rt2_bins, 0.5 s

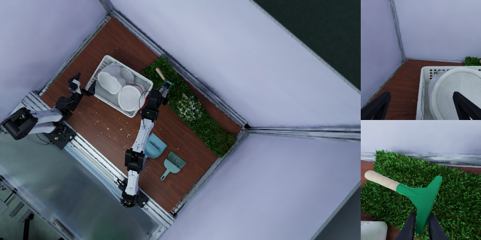R 604 -34 73, 72 20 -67, 14 -98 -14, 21. L 350 328 152, 97 24 -4, 24 -97 -6, 93. Camera 482 -261 1391, 3 3 -100, 66 -75 0

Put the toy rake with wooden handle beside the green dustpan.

0 118 122 179 137 111 128 210 128 128 128 128 128 128 0
